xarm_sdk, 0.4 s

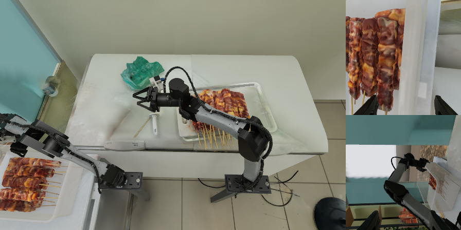R 274 201 314, 5 100 -8, 4 -8 -100, 59. L 130 803 50, -30 37 -88, 95 5 -30, 67. Camera -151 34 973, 47 3 -88, 3 -100 -2
right.set_servo_cartesian([273.5, 200.9, 313.8, -94.6, -2.3, -2.5])
right.set_gripper_position(542)
left.set_servo_cartesian([130.2, 803.0, 50.1, -161.1, -21.5, 85.9])
left.set_gripper_position(613)

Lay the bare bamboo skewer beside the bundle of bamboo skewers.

right.set_servo_cartesian([273.5, 200.8, 313.6, -94.7, -2.3, -2.6])
left.set_servo_cartesian([139.4, 754.8, 66.7, -162.1, -11.2, 84.8])
left.set_gripper_position(680)
